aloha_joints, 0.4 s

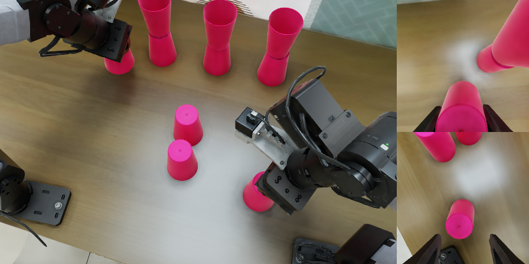R joints 52 54 46 -63 -3 -10, 106 -146 120, 14 29 -95, 89 -45 -1, 64. L joints -28 80 56 -40 -10 -16, 308 190 111, 47 -4 -88, -15 -99 -3, 50. Camera -96 -68 705, 39 9 -92, 21 -98 -1
[-0.480, 1.389, 0.977, -0.690, -0.168, -0.280, 0.54, 0.915, 0.944, 0.798, -1.091, -0.058, -0.169, 0.70]

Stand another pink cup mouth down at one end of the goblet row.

[-0.291, 1.446, 0.963, -0.538, -0.029, -0.079, 0.52, 1.014, 0.934, 0.767, -1.051, -0.007, -0.032, 0.69]
